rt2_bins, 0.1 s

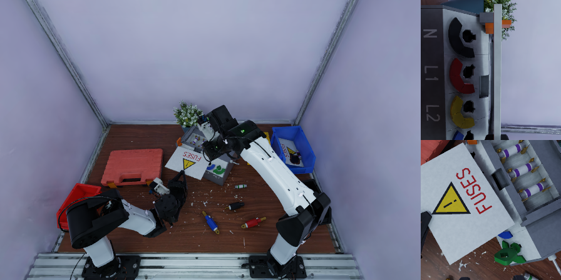R 329 -64 291, 45 33 -83, 59 -81 0, 31. L 311 58 149, 99 -13 -2, 2 0 100, 4. Camera -117 -69 877, 64 1 -77, 0 -100 -1

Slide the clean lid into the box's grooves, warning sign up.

0 128 128 128 128 128 128 165 129 128 128 128 128 124 255
